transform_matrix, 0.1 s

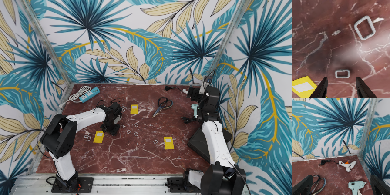R 419 -369 314, 96 -14 -24, -15 -99 0, 92. L 287 138 24, 1 0 -100, -42 -91 0, 45. Camera -116 -59 882, 63 -2 -77, 0 -100 2
right matrix: 0.238 -0.148 0.960 0.419 -0.036 -0.989 -0.143 -0.369 0.971 -0.001 -0.241 0.314; gripper: 0.092
left matrix: 0.908 -0.419 0.010 0.287 -0.419 -0.908 0.000 0.138 0.009 -0.004 -1.000 0.024; gripper: 0.045

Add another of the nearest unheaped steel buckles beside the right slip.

right matrix: 0.241 -0.148 0.959 0.419 -0.037 -0.989 -0.143 -0.369 0.970 -0.001 -0.243 0.314
left matrix: 0.907 -0.419 -0.034 0.283 -0.418 -0.908 0.027 0.140 -0.042 -0.010 -0.999 0.007
